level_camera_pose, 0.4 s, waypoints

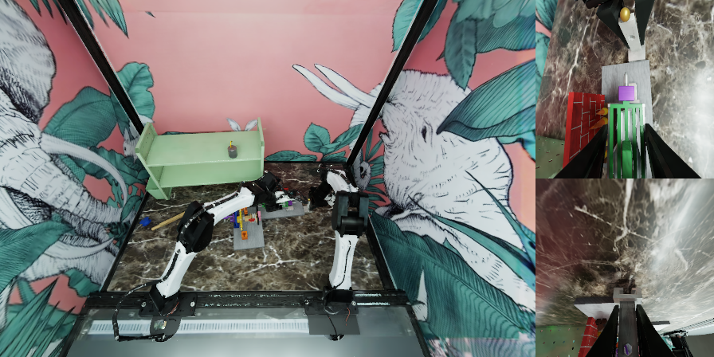R 232 849 518, -29 95 -8, 11 -6 -99, 20. L 76 809 507, 50 82 28, 11 26 -96, 47. Camera 891, 2 77 63, 100 -2 0
R558712380471595492511494401020 L519702377550582528511526404047

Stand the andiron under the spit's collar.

R559712380463593493512498401000 L519702377550582527511525404000
